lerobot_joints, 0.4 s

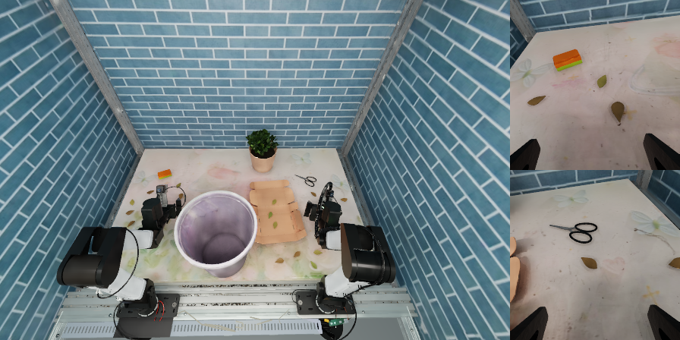R joints -6 89 19 42 1 4, 366 -351 51, 87 -12 -48, -17 -98 -5, 93. L joints -1 88 22 41 -8 3, 382 318 69, 89 11 -44, 7 -99 -11, 93. Camera -125 -45 883, 64 -2 -77, -1 -100 2
{"right_j1.pos": -6.3, "right_j2.pos": 89.1, "right_j3.pos": 19.0, "right_j4.pos": 41.7, "right_j5.pos": 1.0, "right_j6.pos": 4.4, "right_grip.pos": 100, "left_j1.pos": -1.1, "left_j2.pos": 88.3, "left_j3.pos": 21.6, "left_j4.pos": 41.1, "left_j5.pos": -7.6, "left_j6.pos": 3.0, "left_grip.pos": 100}

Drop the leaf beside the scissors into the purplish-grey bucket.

{"right_j1.pos": -7.3, "right_j2.pos": 86.7, "right_j3.pos": 27.6, "right_j4.pos": 23.2, "right_j5.pos": -1.9, "right_j6.pos": -2.2, "right_grip.pos": 81, "left_j1.pos": 4.1, "left_j2.pos": 86.7, "left_j3.pos": 29.5, "left_j4.pos": 24.9, "left_j5.pos": -0.2, "left_j6.pos": 11.2, "left_grip.pos": 83}
